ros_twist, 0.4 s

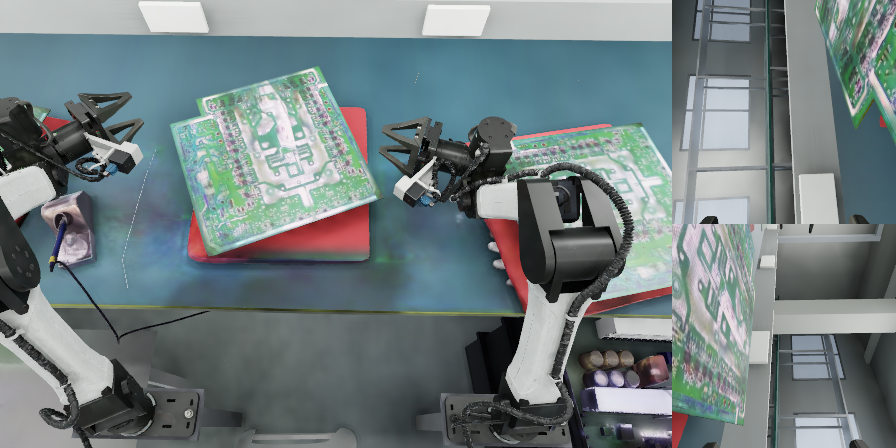R 464 -111 161, 29 96 0, 1 0 100, 58. L 503 361 188, 71 -70 -13, -13 4 -99, 58. Camera -17 -26 820, 43 1 -90, 2 -100 0

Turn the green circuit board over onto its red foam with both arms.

right_twist: {linear: {x: 0.000, y: 0.000, z: 0.000}, angular: {x: 0.00, y: 0.00, z: 0.00}}
right_gripper: {position: 0.058}
left_twist: {linear: {x: -0.002, y: -0.008, z: 0.003}, angular: {x: 0.04, y: -0.07, z: -0.05}}
left_gripper: {position: 0.058}
